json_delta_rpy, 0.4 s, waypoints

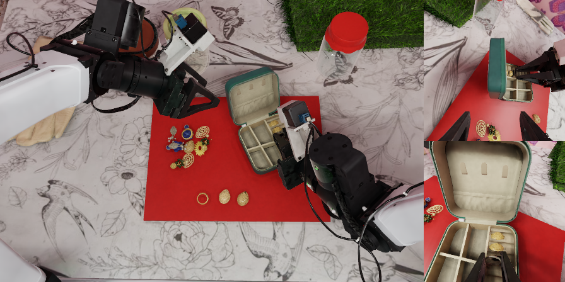R 291 -81 41, 75 43 -49, 50 -87 0, 20. L 342 54 118, 11 -79 -61, -84 -40 37, 56. Camera -1 4 720, 39 6 -92, 2 -100 -6

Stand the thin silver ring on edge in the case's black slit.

{"right": {"position": {"x": 4.9, "y": -0.8, "z": 8.5}, "rotation": {"roll": 1.5, "pitch": -1.8, "yaw": -0.2}, "grip": 0.18}, "left": {"position": {"x": -2.7, "y": -1.6, "z": -0.5}, "rotation": {"roll": -0.2, "pitch": 0.8, "yaw": -0.4}}}
